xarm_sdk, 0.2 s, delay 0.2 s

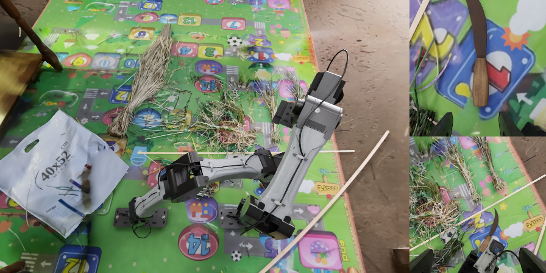R 240 -323 339, 46 -23 -86, -45 -89 -1, 92. L 144 -288 79, 15 -28 -95, -85 -53 2, 49. Camera -117 -45 915, 47 0 -88, 1 -100 0
right.set_servo_cartesian([240.4, -322.9, 339.0, -179.6, -30.9, -27.1])
right.set_gripper_position(847)
left.set_servo_cartesian([143.7, -288.0, 78.8, 178.9, -18.5, -57.8])
left.set_gripper_position(454)

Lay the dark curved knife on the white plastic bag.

right.set_servo_cartesian([240.5, -322.9, 339.2, -179.6, -30.9, -27.1])
right.set_gripper_position(850)
left.set_servo_cartesian([145.3, -292.9, 70.3, 180.5, -18.6, -57.8])
left.set_gripper_position(457)
